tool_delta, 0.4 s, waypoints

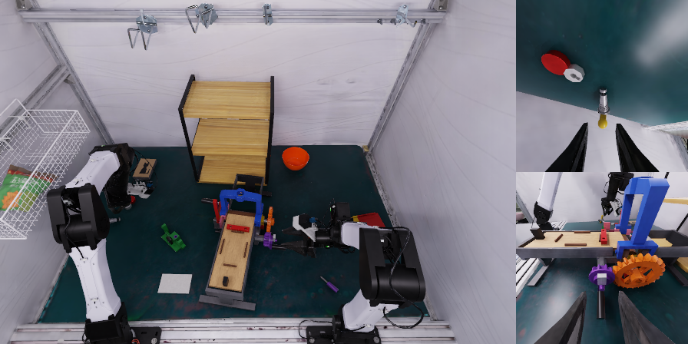R 89 780 402, -95 28 13, 14 2 99, 44. L -496 789 528, -39 91 -14, 48 7 -87, 38. Camera 873, 0 75 66, 100 0 0

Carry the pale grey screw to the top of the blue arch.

R500500500500500500501 L496497531489497496501
